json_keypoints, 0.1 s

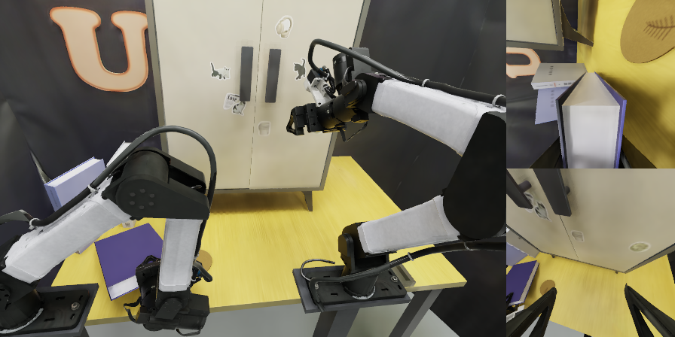R 302 -259 426, 78 21 -59, 26 -97 -1, 91. L 174 136 88, 92 24 -31, -28 -15 -95, 38. Camera -321 -18 683, 84 -15 -52, -14 -99 7
{"right": {"points": [208.2, -284.6, 496.5, 287.2, -205.4, 425.9, 316.0, -313.0, 425.3]}, "left": {"points": [63.9, 106.4, 125.2, 166.0, 131.3, 60.4, 182.3, 139.8, 115.3]}}

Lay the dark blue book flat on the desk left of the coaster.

{"right": {"points": [208.2, -284.4, 496.6, 287.1, -205.1, 425.8, 315.9, -313.1, 425.3]}, "left": {"points": [67.7, 108.9, 130.6, 159.1, 127.8, 40.6, 192.1, 145.4, 131.4]}}
